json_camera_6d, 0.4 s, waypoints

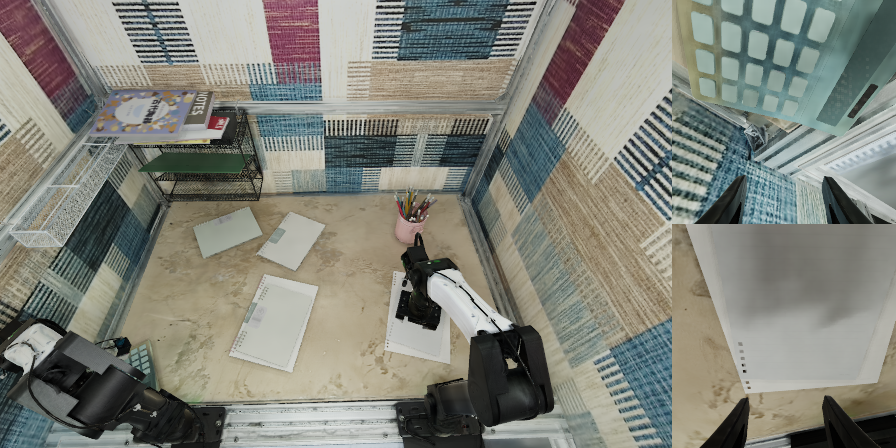R 205 257 851, 1 64 77, 95 24 -21, 55. L -586 384 750, -15 74 66, 71 55 -45, 55. Camera 905, 0 -63 -78
{"right": {"position": [0.205, 0.257, 0.851], "rotation": [0.319, -0.731, 0.604, 0.948, 0.237, -0.213], "gripper": 0.055}, "left": {"position": [-0.586, 0.384, 0.750], "rotation": [0.691, -0.396, 0.605, 0.707, 0.545, -0.450], "gripper": 0.055}}

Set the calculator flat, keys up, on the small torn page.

{"right": {"position": [0.206, 0.258, 0.850], "rotation": [0.311, -0.736, 0.601, 0.950, 0.233, -0.206], "gripper": 0.055}, "left": {"position": [-0.590, 0.404, 0.749], "rotation": [0.711, -0.341, 0.615, 0.680, 0.557, -0.477], "gripper": 0.054}}
